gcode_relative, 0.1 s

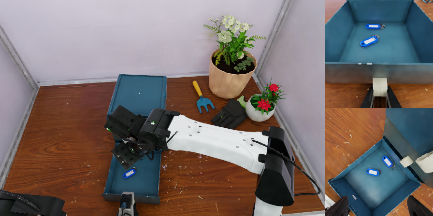R 233 70 176, 36 30 -88, 65 -76 1, 76. L 110 85 23, 87 -12 -48, -13 -99 1, 18. Camera -115 4 776, 65 -6 -76, -9 -100 0

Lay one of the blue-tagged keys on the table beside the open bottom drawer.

T1 G91 G1 X0.0 Y0.0 Z0.0 A0.0 B0.0 C0.0 S75.2
T2 G91 G1 X0.0 Y0.0 Z0.0 A-0.1 B0.0 C0.2 S57.1
